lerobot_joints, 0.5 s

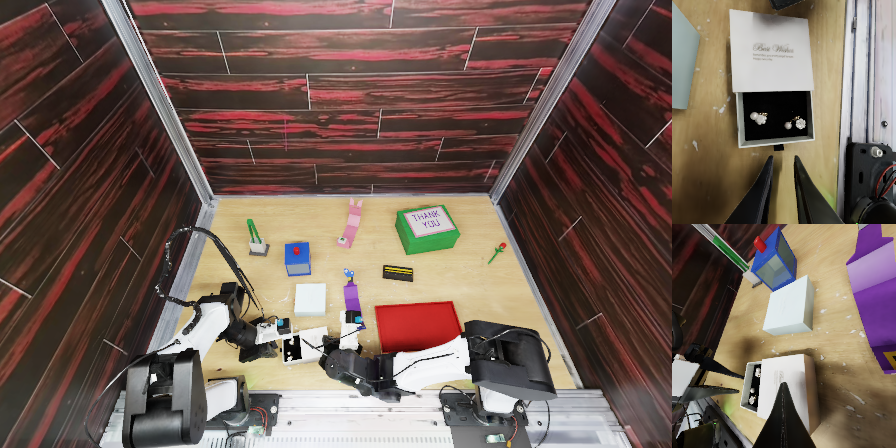R joints 82 100 42 19 36 71, 152 88 65, 67 54 -51, 16 -77 -61, 0. L joints 4 71 31 -58 31 89, 133 230 36, -9 -52 -85, -98 -10 16, 24. Camera -123 50 883, 64 1 -77, 0 -100 -1
{"right_j1.pos": 82.0, "right_j2.pos": 100.4, "right_j3.pos": 42.3, "right_j4.pos": 19.0, "right_j5.pos": 36.3, "right_j6.pos": 70.8, "right_grip.pos": 0, "left_j1.pos": 4.1, "left_j2.pos": 71.0, "left_j3.pos": 30.6, "left_j4.pos": -58.4, "left_j5.pos": 30.7, "left_j6.pos": 88.7, "left_grip.pos": 25}

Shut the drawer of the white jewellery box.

{"right_j1.pos": 82.4, "right_j2.pos": 104.5, "right_j3.pos": 41.3, "right_j4.pos": 23.9, "right_j5.pos": 36.4, "right_j6.pos": 70.9, "right_grip.pos": 0, "left_j1.pos": -2.1, "left_j2.pos": 73.9, "left_j3.pos": 28.8, "left_j4.pos": -50.8, "left_j5.pos": 30.9, "left_j6.pos": 82.6, "left_grip.pos": 25}
